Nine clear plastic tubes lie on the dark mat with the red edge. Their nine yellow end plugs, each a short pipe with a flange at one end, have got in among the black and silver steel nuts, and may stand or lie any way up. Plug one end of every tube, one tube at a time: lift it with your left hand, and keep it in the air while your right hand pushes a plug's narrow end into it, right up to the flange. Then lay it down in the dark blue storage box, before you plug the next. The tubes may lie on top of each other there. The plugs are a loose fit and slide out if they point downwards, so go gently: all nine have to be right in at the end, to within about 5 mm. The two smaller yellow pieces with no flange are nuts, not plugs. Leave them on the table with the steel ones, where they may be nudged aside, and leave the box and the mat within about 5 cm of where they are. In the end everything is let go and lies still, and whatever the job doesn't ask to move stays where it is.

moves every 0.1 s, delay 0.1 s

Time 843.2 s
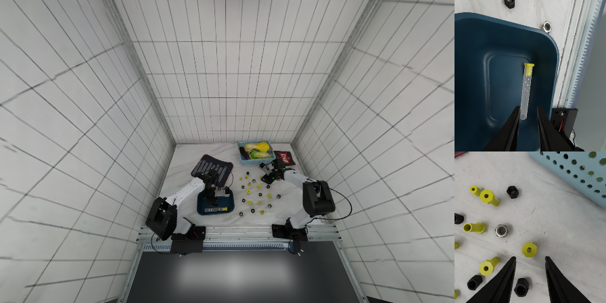C550 R568722370465588533572503569044 L482707317530593479519473406024

R498504503501502498500 L497463534506482503500
R498505502 L499473540505482503500
R498506503501502498500 L500481545505481503500
R498506503 L502486548506481503500
R497507503501503498500 L503490551507481503500
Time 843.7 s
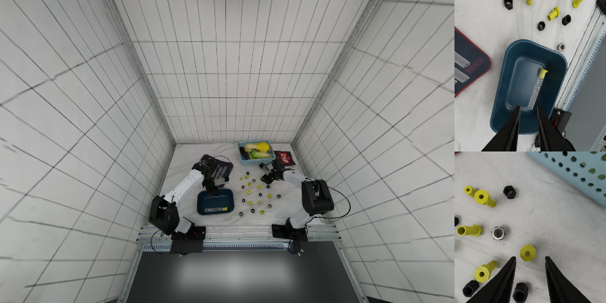C550 R567724371466587534574502568044 L482697330530595489539477411024

R496508504501503498500 L505493553509481503500
R496509505501503498500 L505496555509481502500
R497506504501502498500 L506499557510481502500
R499503504 L506501559511480502500
R499501502 L507502559512480502500
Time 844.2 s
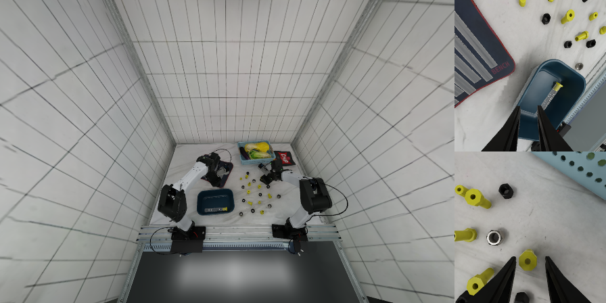C550 R566727372467588535575502566044 L483699345525597496559482421024

R499500502 L507504558512480502500
L507506559513480501500
L507507559513480501500
L507510558513480501500
L507511556513480501500
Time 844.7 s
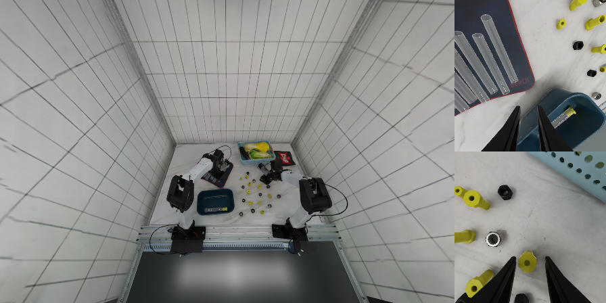C550 R566727372468588536575501566044 L486707361519598506575489435024

L507509552513482501500
L506504545512485501500
L506501540512488500500
L506499535512490499500
L505499531511491499500
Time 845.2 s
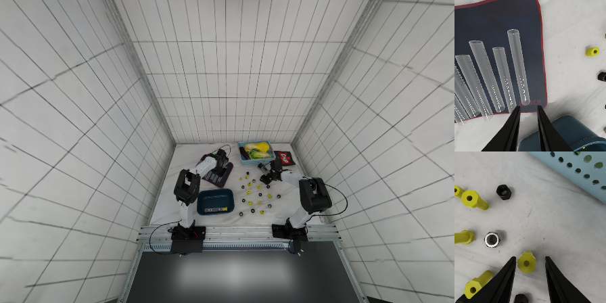C550 R566727372469588536576500565044 L487715372513598513586495449024

L506499528510493499500
L505499525509494500500
L505498523508495500500
L506497522508495499500
L506496522508495499500
